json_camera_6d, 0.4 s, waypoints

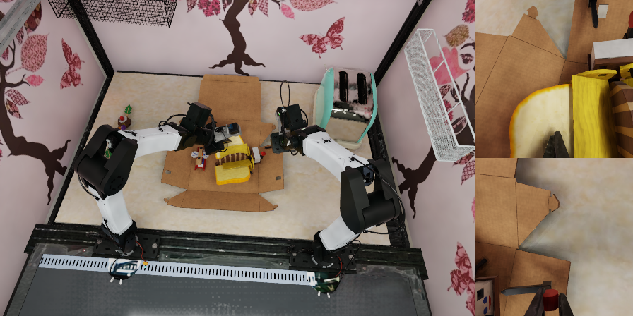R 150 -55 981, -12 -2 99, 98 -16 12, 13. L -35 -60 997, 65 8 76, 18 95 -25, 0. Camera 915, 2 -50 -87
{"right": {"position": [0.150, -0.055, 0.981], "rotation": [-0.161, -0.986, -0.035, 0.979, -0.164, 0.118], "gripper": 0.013}, "left": {"position": [-0.035, -0.060, 0.997], "rotation": [0.738, -0.300, -0.605, 0.180, 0.951, -0.253], "gripper": 0.000}}

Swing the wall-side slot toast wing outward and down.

{"right": {"position": [0.143, -0.052, 0.980], "rotation": [-0.154, -0.988, -0.026, 0.982, -0.156, 0.106], "gripper": 0.007}, "left": {"position": [-0.034, -0.060, 0.997], "rotation": [0.735, -0.294, -0.611, 0.173, 0.953, -0.250], "gripper": 0.000}}
